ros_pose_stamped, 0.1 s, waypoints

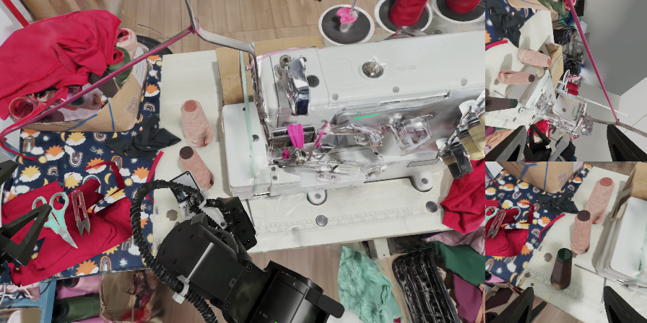R 246 111 166, 63 40 -66, 54 -84 1, 70. L 248 322 274, 84 -44 -32, 38 5 92, 80. Camera 133 36 649, 40 2 -92, 2 -100 -1
right_pose: {position: {x: 0.2461, y: 0.1110, z: 0.1663}, orientation: {x: -0.875, y: -0.257, z: -0.395, w: 0.111}}
right_gripper: {position: 0.0697}
left_pose: {position: {x: 0.2478, y: 0.3219, z: 0.2738}, orientation: {x: 0.643, y: 0.497, z: 0.243, w: 0.529}}
left_gripper: {position: 0.0796}

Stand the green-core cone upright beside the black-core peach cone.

finished: true
